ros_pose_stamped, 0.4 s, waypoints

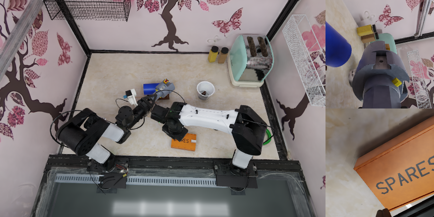R 135 -15 76, -1 -2 -100, -61 -79 2, 0. L 300 89 153, 77 -63 -3, -12 -20 97, 34. Camera -130 20 875, 46 3 -89, 3 -100 -2
right_pose: {position: {x: 0.1352, y: -0.0148, z: 0.0764}, orientation: {x: 0.946, y: -0.323, z: -0.001, w: 0.012}}
right_gripper: {position: 0.0000}
left_pose: {position: {x: 0.2998, y: 0.0890, z: 0.1532}, orientation: {x: 0.681, y: 0.230, z: 0.369, w: 0.589}}
left_gripper: {position: 0.0338}

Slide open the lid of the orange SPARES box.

right_pose: {position: {x: 0.1365, y: -0.0112, z: 0.0425}, orientation: {x: 0.947, y: -0.322, z: -0.001, w: 0.004}}
left_pose: {position: {x: 0.2997, y: 0.0890, z: 0.1532}, orientation: {x: 0.681, y: 0.229, z: 0.369, w: 0.589}}
left_gripper: {position: 0.0000}
